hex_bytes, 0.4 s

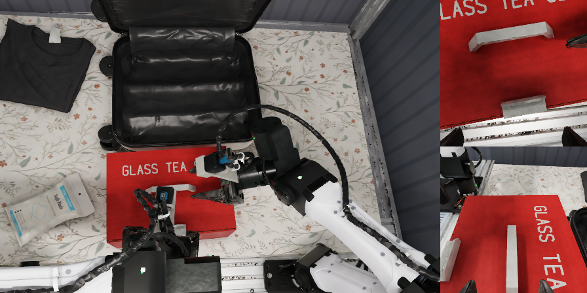R 34 690 183, -90 42 -10, -10 1 99, 51. L -23 688 81, 5 87 48, 100 -3 -6, 83. Camera 886, 11 93 36, 99 -12 0

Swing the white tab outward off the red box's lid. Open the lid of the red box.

8037F88028098018027677C087D7E180D7DF7FF1E7
